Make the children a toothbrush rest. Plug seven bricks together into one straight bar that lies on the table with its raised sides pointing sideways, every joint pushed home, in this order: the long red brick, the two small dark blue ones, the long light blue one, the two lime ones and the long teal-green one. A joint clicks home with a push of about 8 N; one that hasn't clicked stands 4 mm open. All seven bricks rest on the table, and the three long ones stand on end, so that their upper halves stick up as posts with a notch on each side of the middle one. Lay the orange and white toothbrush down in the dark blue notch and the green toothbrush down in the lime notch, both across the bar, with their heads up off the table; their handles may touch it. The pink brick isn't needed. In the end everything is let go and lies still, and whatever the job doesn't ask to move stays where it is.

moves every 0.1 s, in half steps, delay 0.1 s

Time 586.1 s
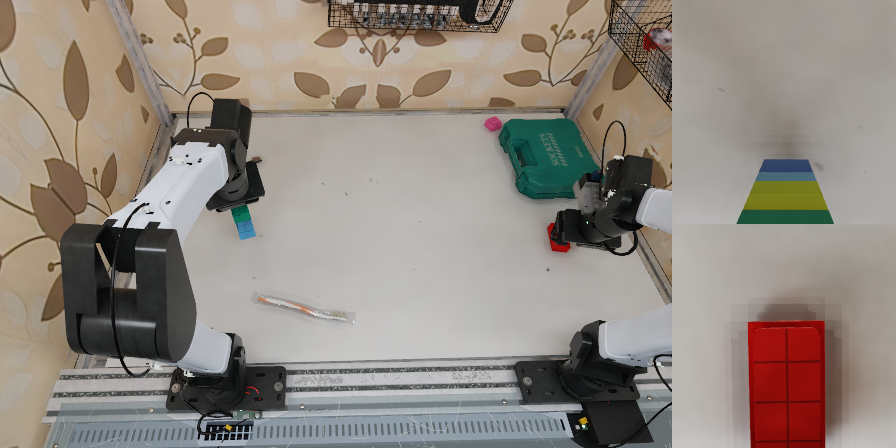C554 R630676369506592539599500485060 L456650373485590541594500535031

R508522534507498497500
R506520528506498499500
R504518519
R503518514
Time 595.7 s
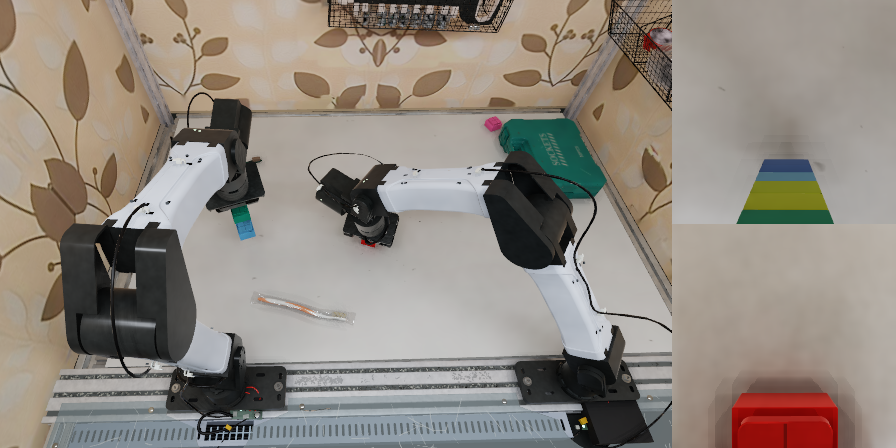C554 R527683378514590541595500468058 L456650373485590540594500535031

R492432487
R520418487502510504500
R554404488502518504500
R579414493502524504500
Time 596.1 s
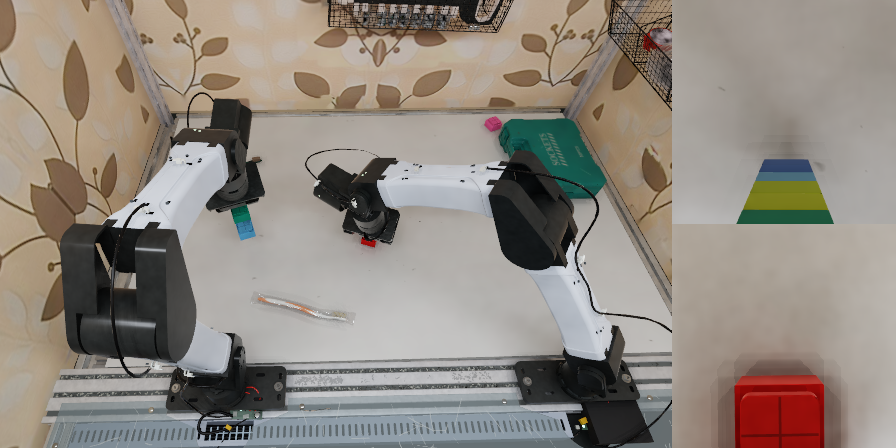C554 R528678376516591539594498466058 L456650373485590540594500535031

R597436495502526504500
R608466497502528501500
R580484495500520500500
R572486497503518502500
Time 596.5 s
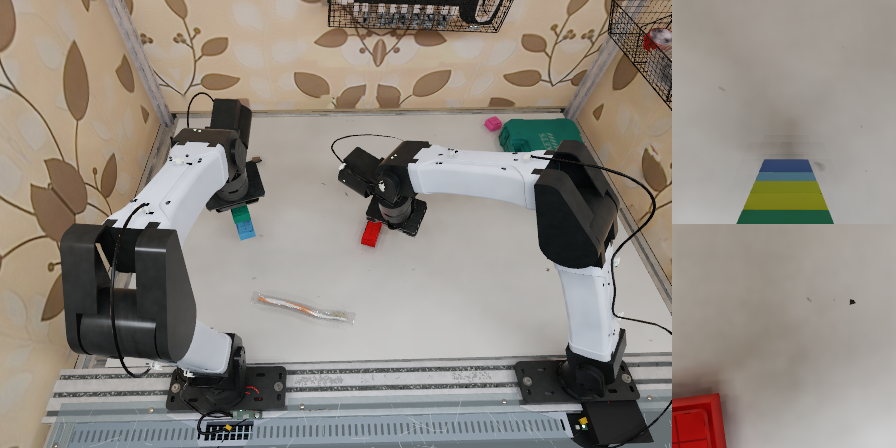C554 R542670375520591537589498455058 L456650373485590540594500535031

R572480500505518503500
R587478500507522504500
R566474505507518507500
R565476507507518507500
